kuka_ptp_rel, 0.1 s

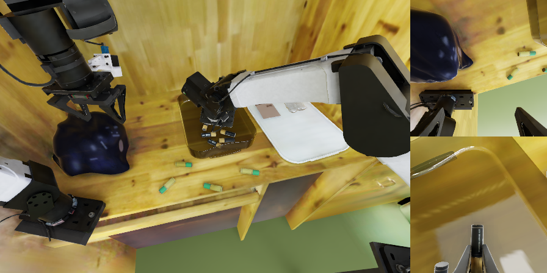R joints 59 148 120 -37 32 56, 374 55 17, 64 5 -76, -5 -99 -10, 14. L joints -37 76 75 -90 0 -37, 159 280 201, -1 0 -100, -1 -100 0, 85. Camera -77 -5 439, 64 17 -75, 17 -98 -7

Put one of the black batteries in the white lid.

R: PTP_REL {A1 0.00, A2 -0.38, A3 0.52, A4 -0.91, A5 0.00, A6 0.00}
R: GRIP(3.0)
